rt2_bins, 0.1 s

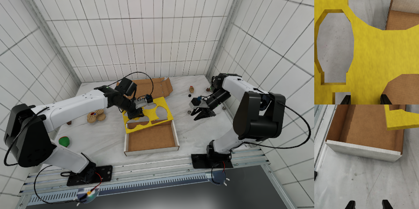R 189 -240 150, -13 66 -74, 98 17 -1, 29. L 249 39 142, 21 -48 -85, -97 -20 -13, 30. Camera -164 -1 675, 66 -7 -75, -11 -99 0

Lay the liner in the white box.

0 128 128 128 128 128 128 174 118 127 123 128 127 123 201
